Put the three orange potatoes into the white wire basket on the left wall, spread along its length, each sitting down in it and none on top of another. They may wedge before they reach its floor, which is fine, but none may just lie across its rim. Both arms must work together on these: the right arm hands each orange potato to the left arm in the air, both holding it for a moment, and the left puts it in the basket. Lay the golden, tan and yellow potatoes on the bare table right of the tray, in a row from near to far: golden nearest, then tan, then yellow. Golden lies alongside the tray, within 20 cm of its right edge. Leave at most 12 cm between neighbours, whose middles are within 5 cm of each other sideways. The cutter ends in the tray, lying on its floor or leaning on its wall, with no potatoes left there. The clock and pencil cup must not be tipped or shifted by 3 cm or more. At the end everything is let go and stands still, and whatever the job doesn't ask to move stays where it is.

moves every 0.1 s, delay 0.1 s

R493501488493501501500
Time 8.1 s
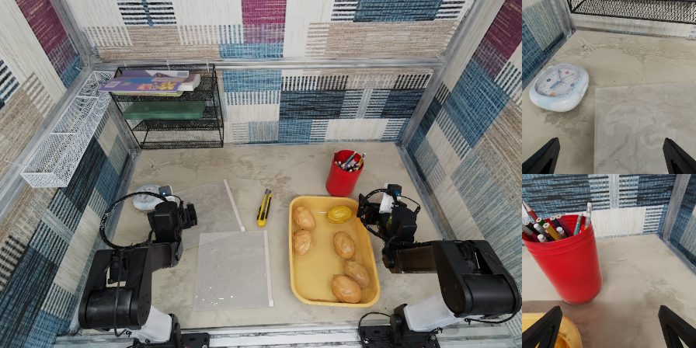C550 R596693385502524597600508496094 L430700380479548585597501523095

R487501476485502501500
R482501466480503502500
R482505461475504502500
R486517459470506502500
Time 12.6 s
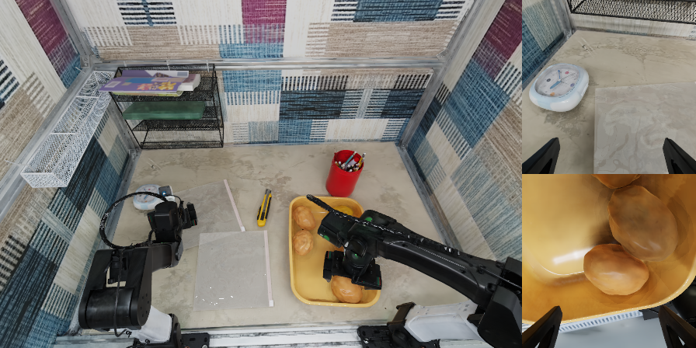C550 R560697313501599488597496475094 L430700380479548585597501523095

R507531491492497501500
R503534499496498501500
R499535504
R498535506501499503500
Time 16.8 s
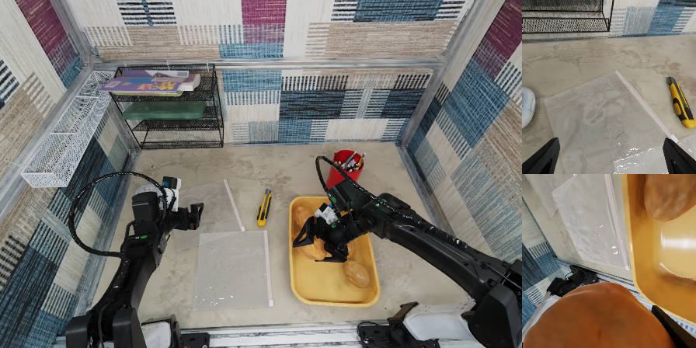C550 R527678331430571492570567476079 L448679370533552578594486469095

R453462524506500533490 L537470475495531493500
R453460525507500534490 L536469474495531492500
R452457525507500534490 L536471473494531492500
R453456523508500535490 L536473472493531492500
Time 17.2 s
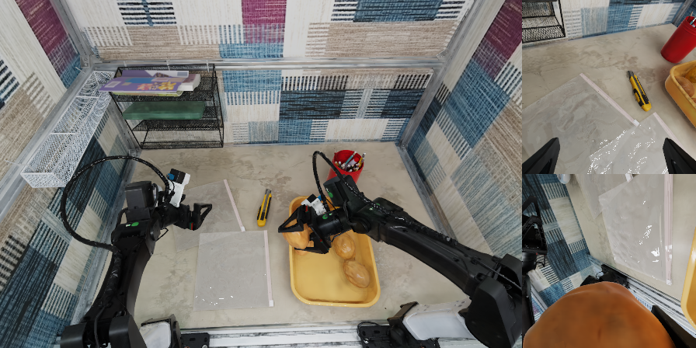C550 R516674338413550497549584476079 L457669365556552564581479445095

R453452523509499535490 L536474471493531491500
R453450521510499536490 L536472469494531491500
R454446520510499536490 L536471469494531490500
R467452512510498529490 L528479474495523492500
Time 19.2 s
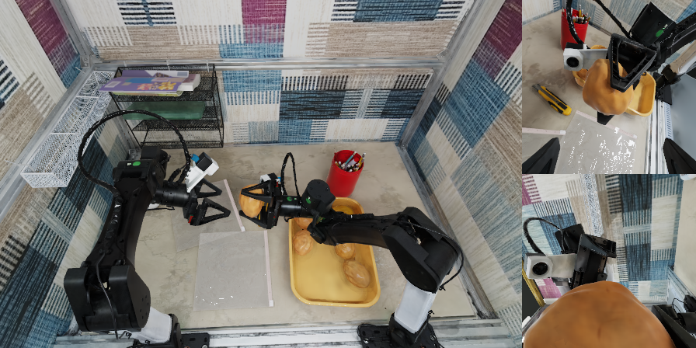C550 R487657353401487501487598482079 L477650351588546510529464411095

R497474498506501508490 L505491494498503496500
R497474498506501507490 L505491495498502496500
R497478498506501506490 L504493496498502496500
R499484499504501505490 L503496497498501497500
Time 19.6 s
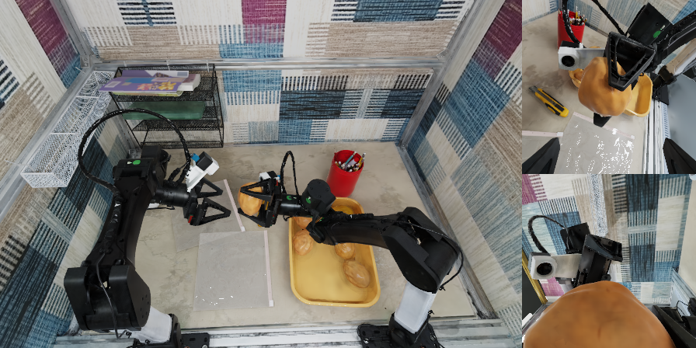C550 R486653353401483501483598486079 L478648350590544508526462411095

R500491499502500503490 L502498498
R501496500
hold
hold
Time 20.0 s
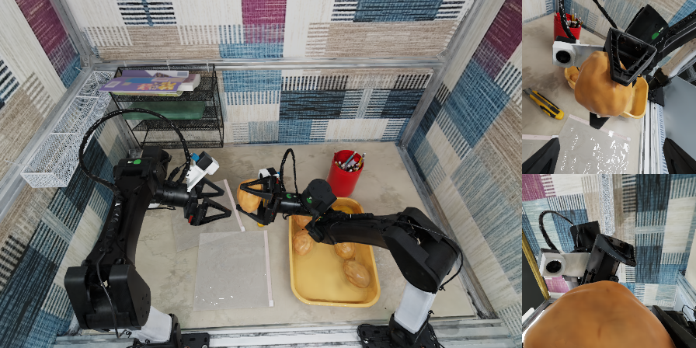C550 R486650353402480501480597488079 L479647349591542507525461411095

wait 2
L511503505
L523506509
L531508511
L530509513
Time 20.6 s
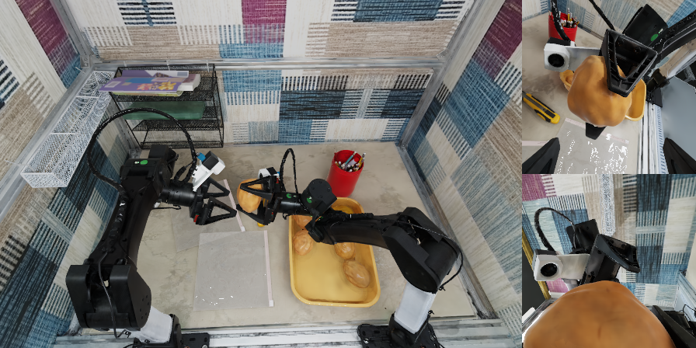C550 R486650353402480501480597488079 L485649350591541503521458412095

L521505514503496501500
L516503514504495502500
L513503514504495502500
L511503511503495502500
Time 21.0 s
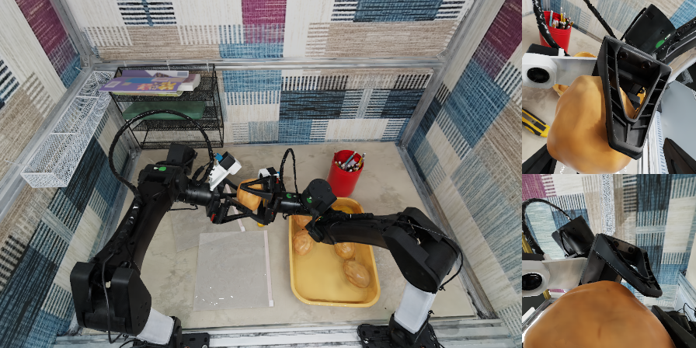C550 R486650353402480501480597488079 L493650352591540502521458412095

L509503510503495502500
L505502509503495502500
L504501508504496502500
L504501508504496502500
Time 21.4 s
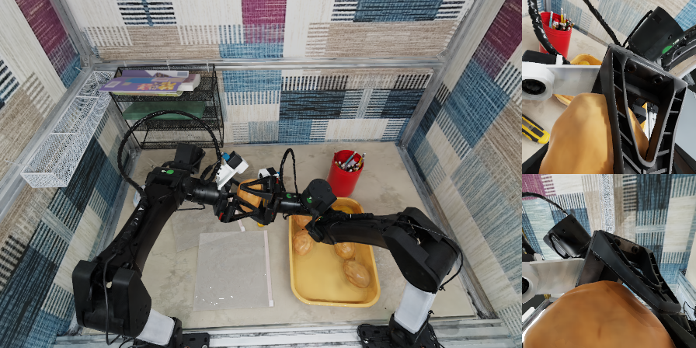C550 R486650353402480500480597488079 L496651353592540503522457412095

L506502507504497502500
L506503507503497502500
L504502507503496502500
L500503507503496502500
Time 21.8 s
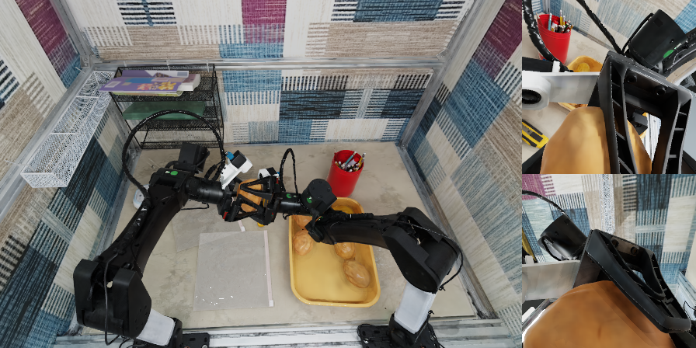C550 R486650353402480500480597488079 L499651353592540503521458412095

L498503506503496503500
L498502505503497502460
L498502505503497502460
L498502505503497502460
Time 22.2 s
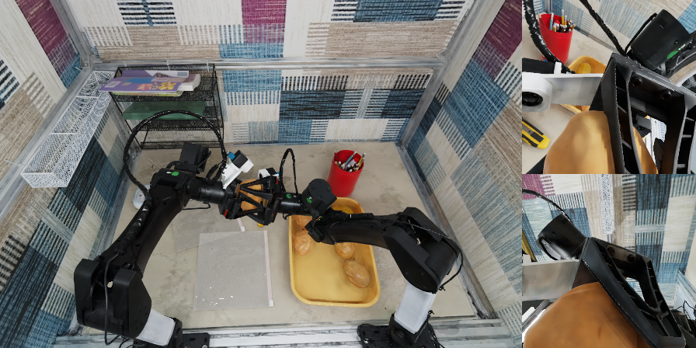C550 R486650352402480499480597488079 L498652354591541505524458412064

R500501502 L500500502503498501467
R500501502 L500500502503499501467
R500501502 L500500502503499501467
R500501503 L500500502
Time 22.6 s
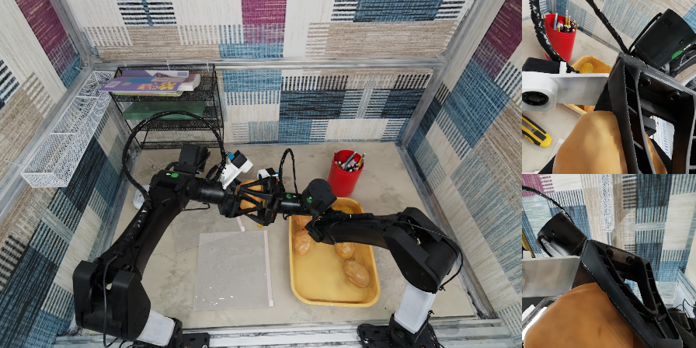C550 R486650352402480498480597488079 L498652354591541506525458412064

R500501503 L500499502
R500501503 L500499502
R500501502
R500501502
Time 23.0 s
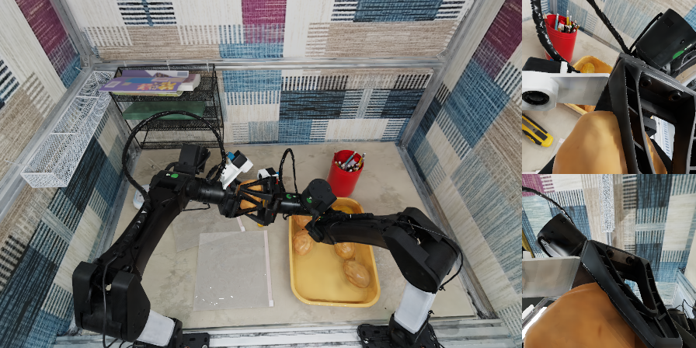C550 R486650352402480499480597489079 L498652354591542507525459412064

R500501502
R500501502
R500501502
hold
R500501501499501500516
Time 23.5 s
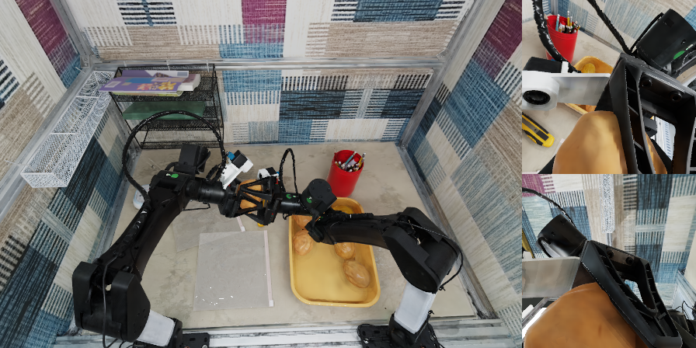C550 R486650352402480499480597489079 L498652355591542507526460412064

R500501501499501500516
R500501501499501500515
R500500497 L499499498
R500500494503497499500 L499499498497500499490
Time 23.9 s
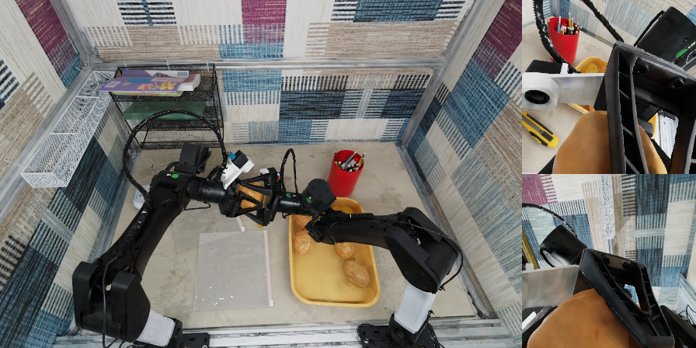C550 R486651354402480504480597486094 L499652355590543508526463411064

R500500494503497499500 L499499498497500499490
R500500494503497499500 L499499498497500499490
R500499494503497500500 L499499497497500499490
R501499495503498500500 L486496494497500499490
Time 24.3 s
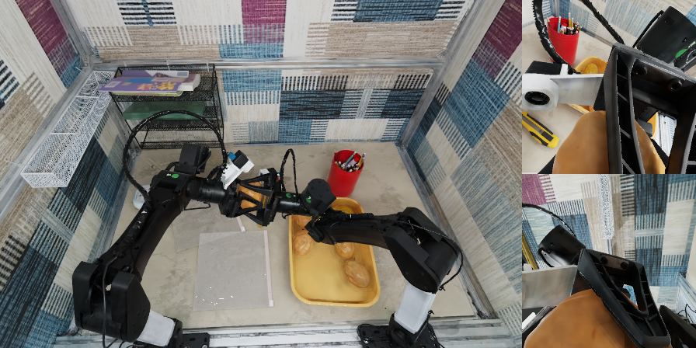C550 R486651354402481503481597486094 L498652355590543508526463411064

R501498496 L472494491497501499490
R501498498 L461490490
R501498498 L458488487500501499490
R501498499 L460489485500500500490
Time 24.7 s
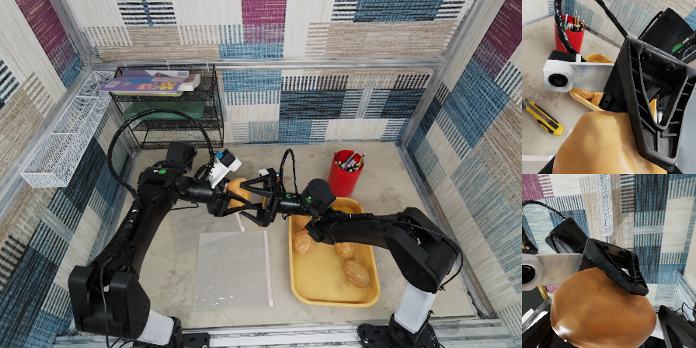C550 R486651353402481501481597488094 L488649355590543511529463412063

R501498500 L461491485499497500490
R509506500502502493500 L462487489499492501490
R516514501504503485500 L463483492501487502490
R522522500505504478500 L464478495503483504490
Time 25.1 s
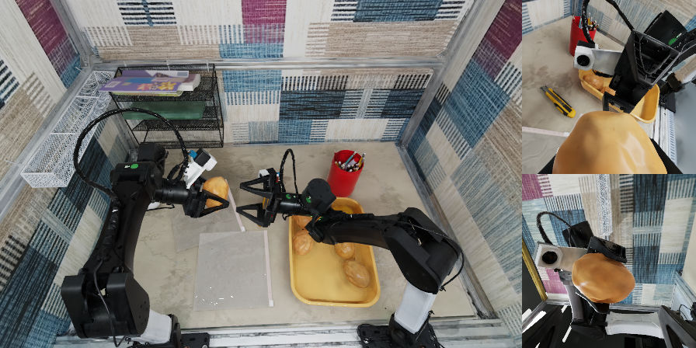C550 R487652352401485501485598490094 L474646353587544520538464415063

R526527503506506475500 L463476498504479505490
R526537503504506472496 L461478502503476506490
R525546502502506469500 L460481506501475506490
R526550502501506468495 L458482510501474506490
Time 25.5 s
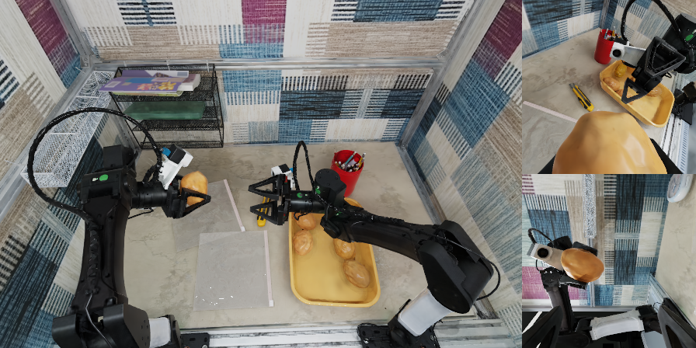C550 R495655353400506506506600499091 L463638351578546541557472423063

R527547504502507468500 L457482512502473507490
R529540506504508469500 L456482512503472507490
R529533506506508470500 L455480511503472507490
R531531505507507470500 L454478512504471507490
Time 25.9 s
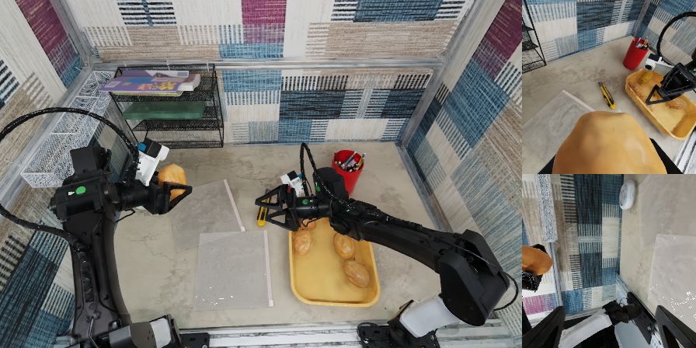C550 R503668353406533512534594501088 L451631353562549561577479439063

R532531505506507470500 L452478513505471507490
R533531506506508470495 L452479513505471507490
R534531506506508470495 L450477513505470507490
R535529505507508470495 L450475513506470507490
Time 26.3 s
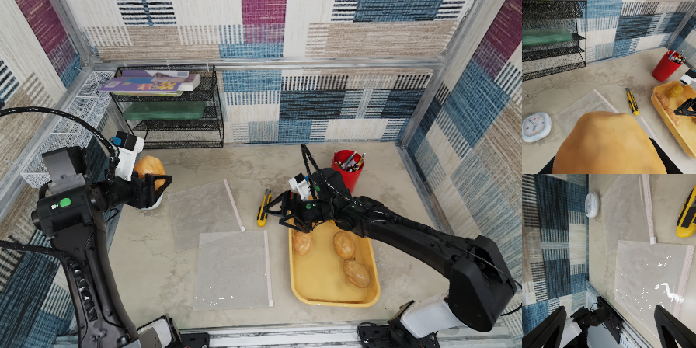C550 R511677354420556520558582504084 L439625355541549577591486461063

R534527504507507470500 L448474513506470507490
R534525504507508471500 L447473512507469507490
R533524503508507471500 L446472511507469508490
R533523503508507471500 L445472511507469508490
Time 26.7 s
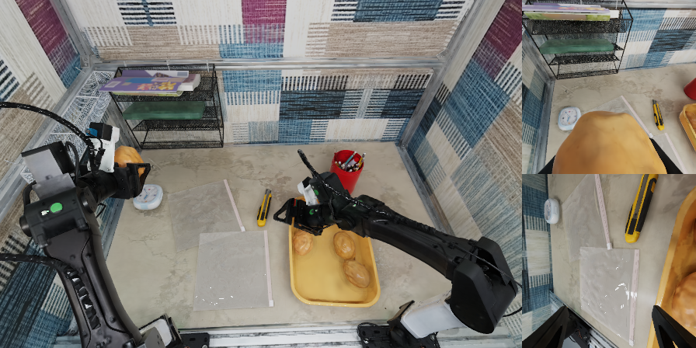C550 R521685355439574528578563505082 L427619357516547587599493486063

R534523504508507470500 L444471510508468508490
R535523504507508470495 L443471511508468508490
R536525504507508470495 L442472511508467508490
R528520504505507477500 L454478510506475506490
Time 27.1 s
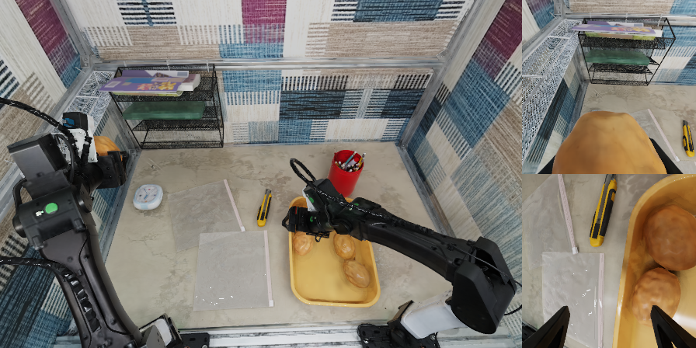C550 R529691355460584537591541505077 L414612359489543590599500512063

R527522503504506478500 L457478508507476506490
R526524502503506478500 L460478507507478505490
R526526500502506478500 L461477506507478505490
R522523498500505482500 L470480506506483505490
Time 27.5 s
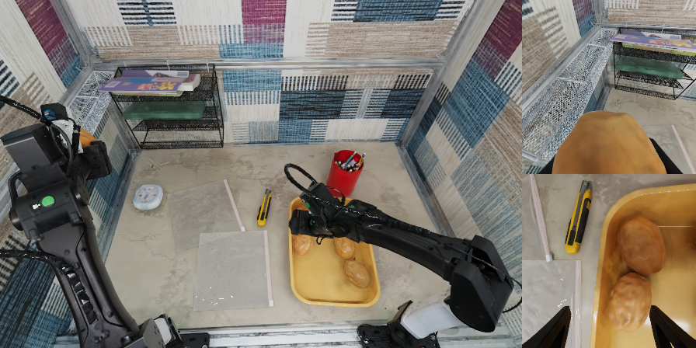C550 R534694357475586544596527503077 L405608360471540587595504530063

R518518498499504486500 L473483505506485504490
R514513498499503490500 L476484505506486504490
R511511497499502492500 L476483506506487504490
R509511497498502493500 L478483506506488504490
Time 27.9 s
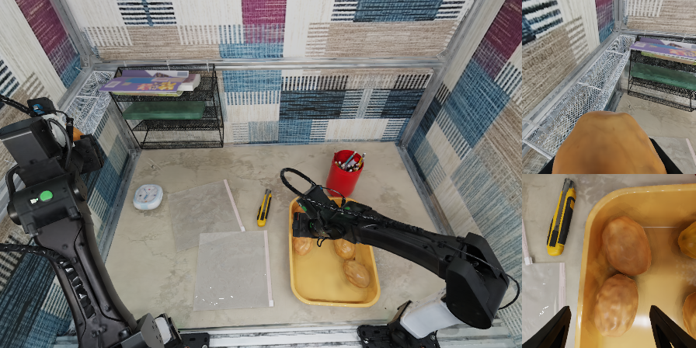C550 R536696357481587545598521502077 L400606360461537584592505540063

R509511496498502493500 L480484506505489504490
R507510496498502494500 L481485505505490504490
R505507497499501496500 L482485505505490504490
R503503499 L482486505505490503490
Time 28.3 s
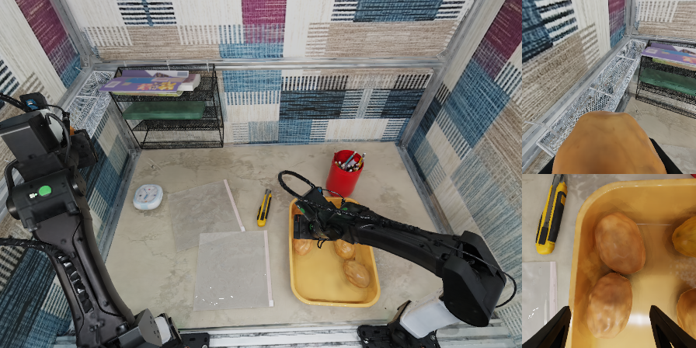C550 R538698356486589544599515501077 L397604361455536582589507545063

R502501500 L485487505505492503490
L487489505505493503490
L490491504505495502490
L491491504505495502490
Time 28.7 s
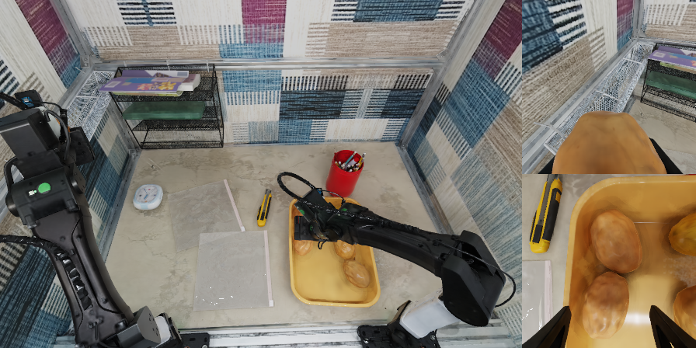C550 R539698356487589544599514501077 L395603361452535581587507549063

L492492504504496502490
L492493504504496502490
L493495504503497501490
L494497504502498501490
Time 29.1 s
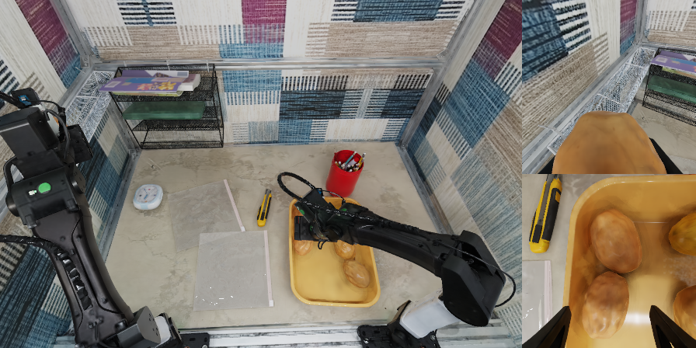C550 R539699356487589544599514501077 L394601361449531580586507551063

L496501503
L498502502
L500502500
L500503500
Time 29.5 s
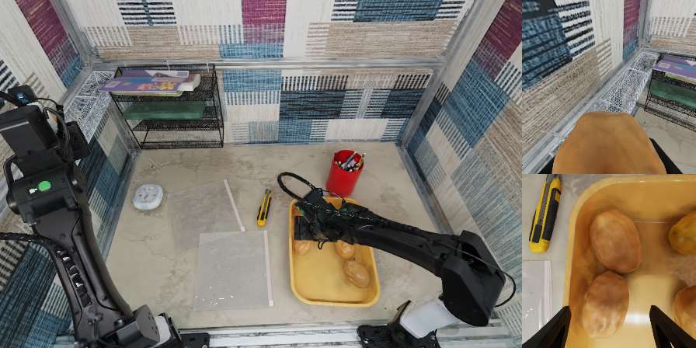C550 R539699356487589544599514501077 L393600362448530580585507552063

L501503500
L501503500
L501502500
L501502500
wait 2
R499510500501501502500 L496503514
R500521499502501502500 L491505528501502500490
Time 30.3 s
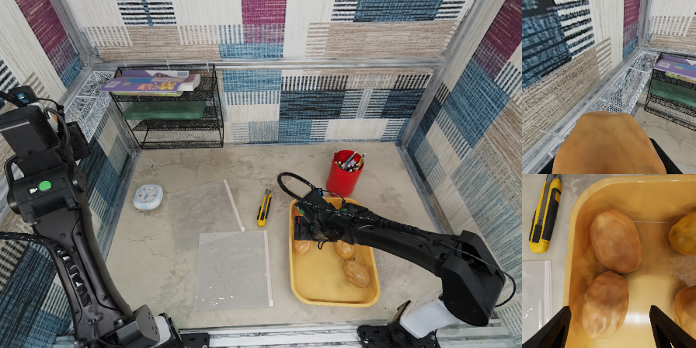C550 R539699356487589544599514501077 L393601363449530580585507552063

R500528499502502503500 L487505539502503501490
R499527503503502503500 L484501543504503502490
R495525507504501504500 L486493543506504503490
R495524508504501503500 L488486541508504504490
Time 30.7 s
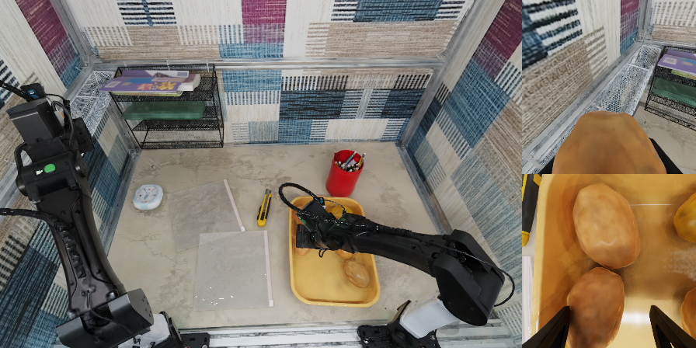C550 R540708355486588546599517499077 L387608376450535580586507550063

R500526504 L489482542509505505490
R503526501 L489483542509505505490
R501519503 L489485542508505504490
R498511505 L489487543507505504490
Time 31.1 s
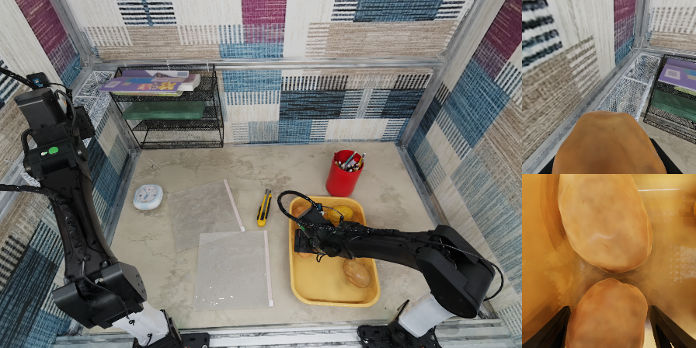C550 R540717355486588545599516499077 L383609389452530582587506548063

R497506506 L489488544507506504490
R498505505 L490489542507506504490
R499503505 L489490542506506504490
R500503503 L490491542506506504490
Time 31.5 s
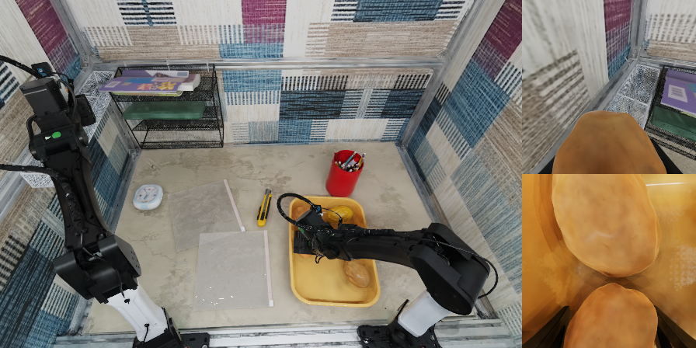C550 R539718355485588546599517499077 L378610402455527585589506545063

R501502503500500500460 L490493543506506505490
R501502502500500499460 L491499543505506504490
R501502502500500499470 L494498531503505504490
R501487502500499499472 L497501520503504503490
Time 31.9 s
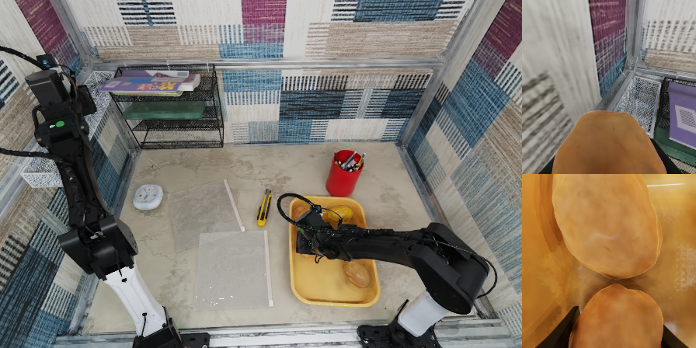C550 R539718356485587546598517499059 L374612416458523588590506542063

R501472501500499499472 L500503511502503503490
R501458501500499499472 L501503509502503503490
R499445502 L502504508502502503490
R498440501502498502490 L502503507503502503490
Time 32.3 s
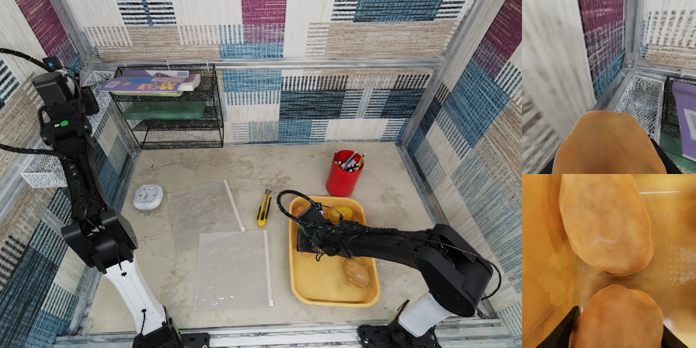C550 R539711356485588546599517499059 L373616419459524588591506541063

R501450498501497501490 L503502505503502503490
R500459494501492500490 L503493501504502504490
R497464492501487500490 L503493498502501503490
R491468492504481503490 L503494498
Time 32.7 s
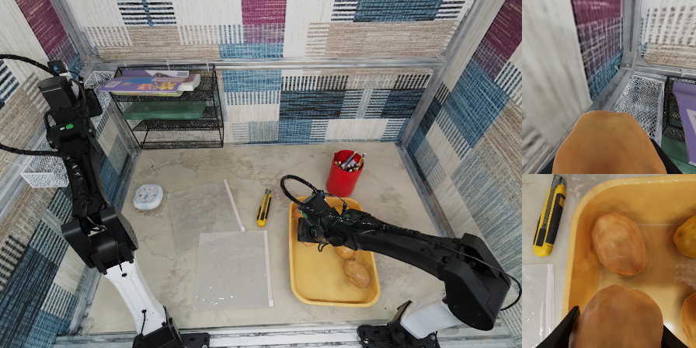C550 R538699356482586547598518504059 L373618421459521589591506541063

R485469492506476505490 L503495497
R482471493507473507490 L503495497500501502520
R479475493508471508490 L503495497499501502520
R478478493508470508490 L502496497499501501517
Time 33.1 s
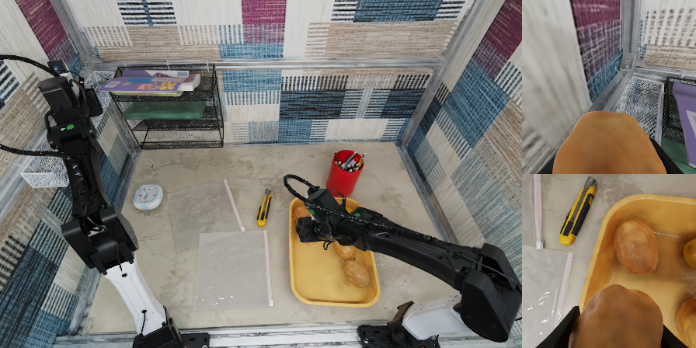C550 R535692355469583546594521526059 L375617421460520590592506539082

R476477492509470509490 L499499496
R475474492510469510490 L498497496
R474472492511469510490 L498496497
R474472492511469510490 L502486487
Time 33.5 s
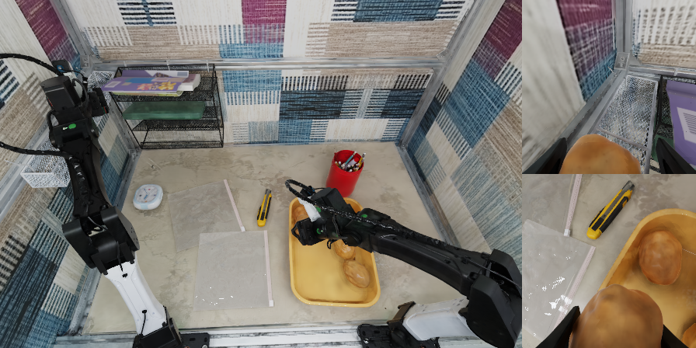C550 R530689353453579540583524550059 L375618421461521589592507539082

R474472491511468511490 L507477478
R475471491511468511490 L513470470
R474469491512468512490 L517466466
R473468490512468512490 L521475468
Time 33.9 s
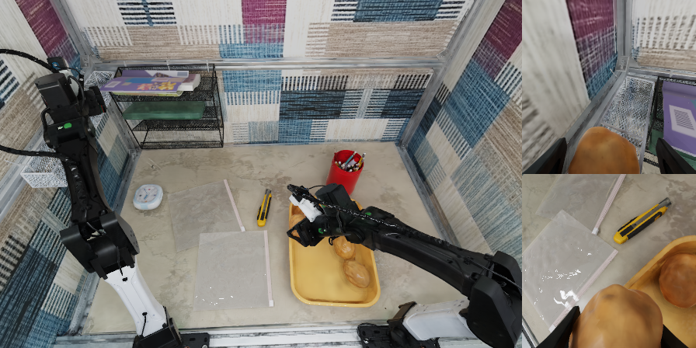C550 R525686351439574529565525572059 L378610414460520590592507539082

R472466491512467513490 L524487472
R472466492512467513490 L528500477
R472466492512467513490 L531506479498501499500
R473467490511467512490 L534508481500503502500
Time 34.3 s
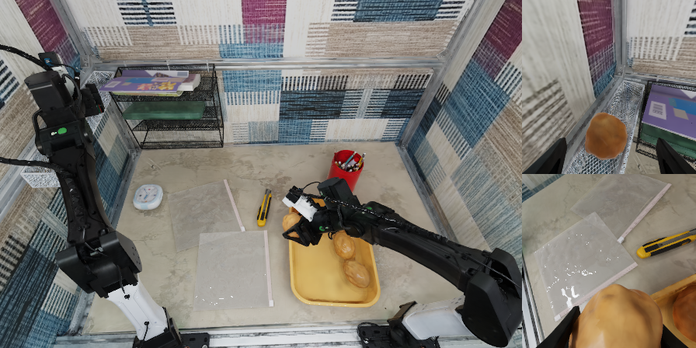C550 R519681349428567516541523588059 L386605403460520590592508539082

R474468488511467512490 L533507480503505505500
R477470486510468511490 L532504481508508510512
R479473484509468511490 L532501483511510513512
R480474483508468510490 L534500485514513516507
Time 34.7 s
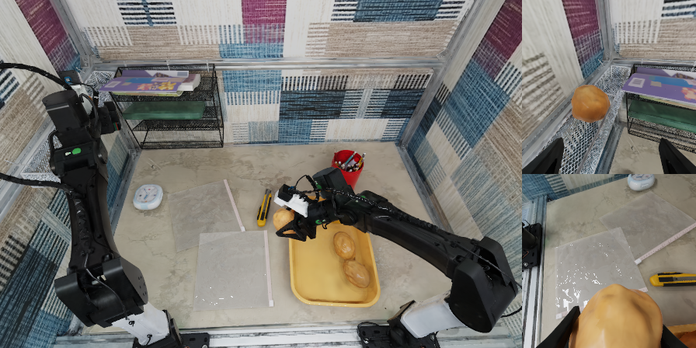C550 R512676348420560501514516598059 L396612394464519591593513534093

R481473483507467510490 L537498488516516518500
R482474481507467510490 L539498488517518519500
R484475480506467511490 L540497487517519520500
R486476478505468510490 L541496486517519520500
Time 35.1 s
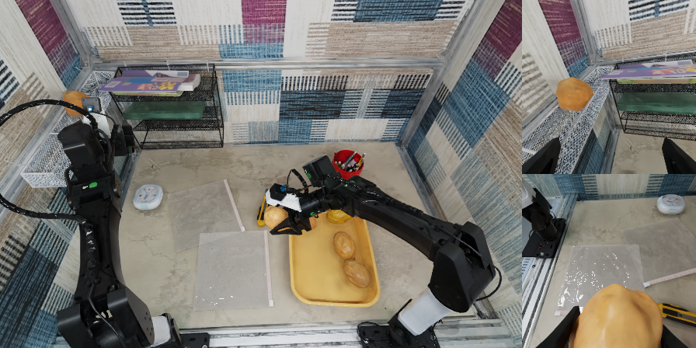C550 R506671347419556484485507599059 L406618387476506597595524522094

R486476477505468510490 L542497485517519520500
R486476475504468510490 L543498484517519520500
R488477474503468510490 L544501482516519520500
R488478471502467509490 L544502481516520520500
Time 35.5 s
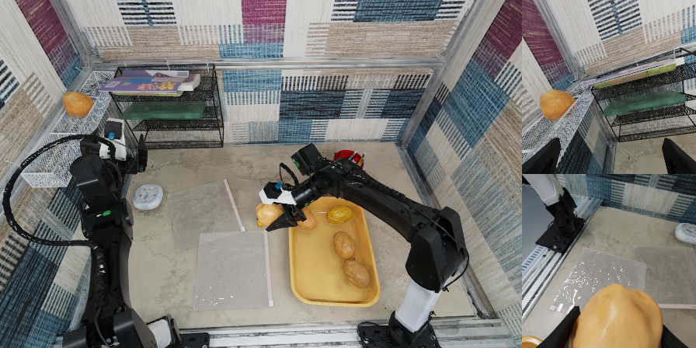C550 R501666347422553467459497591059 L417622380492493599592538510094

R489478470502467509490 L544503480516520520500
R495482471499476507490 L544504479516520519500
R501486473495484505490 L544506478515519519500
R506488475493491503490 L544506477515519519500
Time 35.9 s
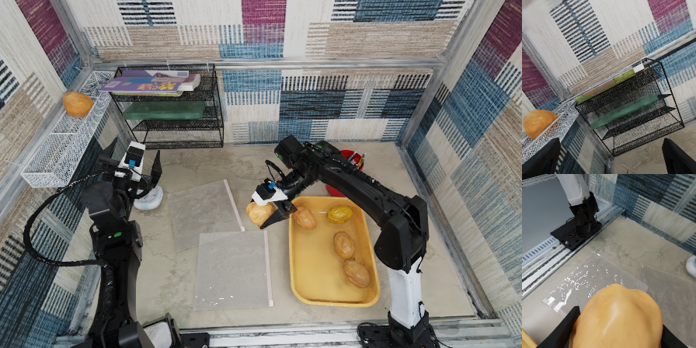C550 R497664344429553453439488578059 L429627373512482598585553500094

R503487481493494503490 L545507477514519519500
R500488485493496503490 L544509476514519519500
R499488487493497503490 L544512476513519519500
R498490489494498503490 L543514475513519519500
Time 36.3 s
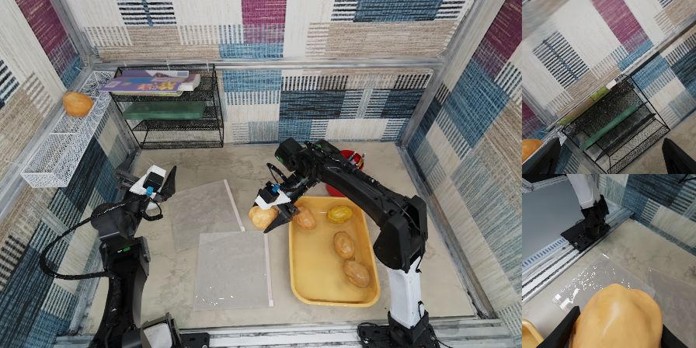C550 R498662341430551450436489576059 L440632366533475591573568492094

R498493492495499502490 L543514474513519519500
R499496496497499501490 L543515473513518518500
R500498498 L543516473513518518500
L542517473512518518500
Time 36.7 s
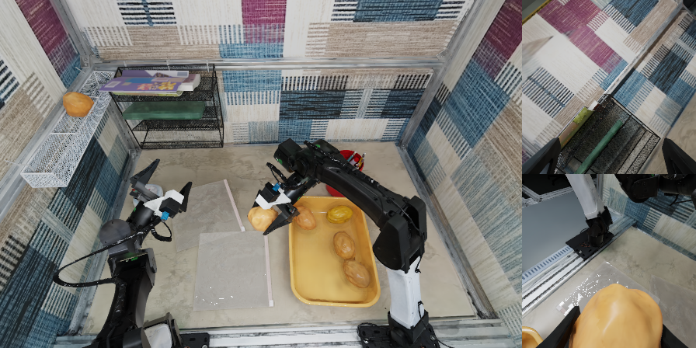C550 R497660339430548446435491576059 L452637358552473581558581489094

L540518473512518518500
L540520474511517518500
L540522474511517518500
L539523474510517517500
